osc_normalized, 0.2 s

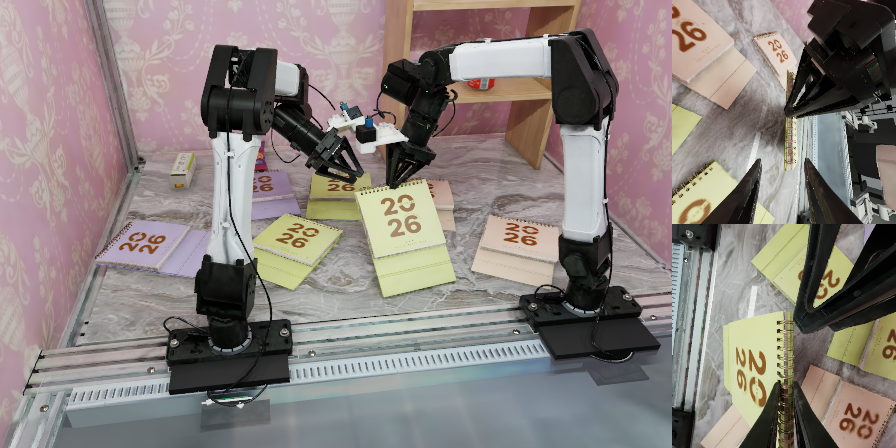R 255 -19 155, -10 39 -92, 99 16 -4, 15. L 275 59 164, -38 -74 -56, -72 -13 68, 44. Camera -635 224 657, 83 -12 -55, -14 -99 0

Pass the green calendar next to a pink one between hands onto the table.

[0.002, 0.003, 0.003, 0.004, -0.002, -0.003, 1.00, -0.030, -0.005, -0.036, 0.004, -0.006, 0.001, 0.16]
